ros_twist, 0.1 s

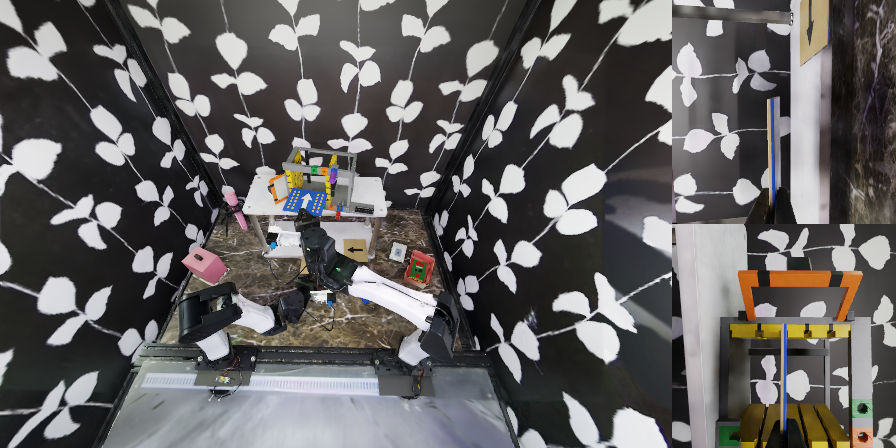R 325 42 414, 95 31 0, 0 -1 100, 3. L 273 15 129, 93 -34 -13, -14 -1 -99, 3. Camera -125 -57 908, 64 0 -77, 2 -100 2

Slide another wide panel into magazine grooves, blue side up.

right_twist: {linear: {x: 0.038, y: 0.001, z: -0.001}, angular: {x: 0.00, y: 0.00, z: 0.00}}
right_gripper: {position: 0.000}
left_twist: {linear: {x: 0.000, y: 0.000, z: 0.000}, angular: {x: -0.01, y: -0.01, z: 0.04}}
left_gripper: {position: 0.000}
